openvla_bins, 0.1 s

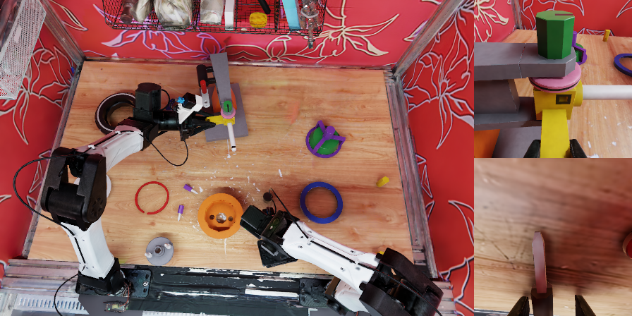R 114 276 830, 8 53 85, 98 -22 4, 37. L -77 -109 869, 95 -4 30, 15 91 -38, 21. Camera 890, -1 -38 -93

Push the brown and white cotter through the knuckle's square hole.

128 128 128 128 128 128 99 128 128 128 128 128 128 56
